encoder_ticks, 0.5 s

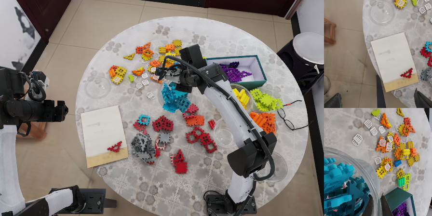R joints 27 112 116 -58 -1 -58, 449 -84 251, 51 28 -81, 86 -17 48, 8. L joints 11 77 98 -85 7 10, 272 346 314, 45 -2 -89, -1 -100 2, 92. Camera -17 -10 927, 44 -2 -90, 1 -100 2
2351,3326,3363,1391,2037,1393,8,2179,2926,3159,1082,2126,2167,92

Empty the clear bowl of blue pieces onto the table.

2315,3497,3631,1192,1942,1459,0,2179,2926,3159,1082,2126,2167,92
